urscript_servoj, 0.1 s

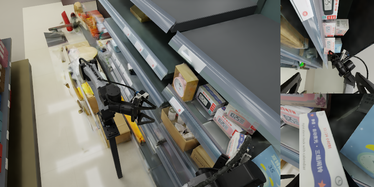R joints -8 67 87 -57 -26 -20, 311 -280 196, 78 33 -54, 41 -91 3, 54. L joints -82 50 44 4 -41 -90, 155 32 182, 77 -64 -1, 0 -2 100, 93. Camera -91 -382 823, 28 62 -73, 91 -41 0
servoj([-0.1447, 1.1638, 1.5168, -0.9946, -0.4555, -0.3532]) # right
rq_move(108) # right
servoj([-1.4228, 0.8704, 0.7764, 0.0773, -0.7226, -1.5692]) # left
rq_move(0) # left

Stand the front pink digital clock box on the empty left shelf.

servoj([-0.1526, 1.1361, 1.5303, -0.9861, -0.4697, -0.3627]) # right
rq_move(156) # right
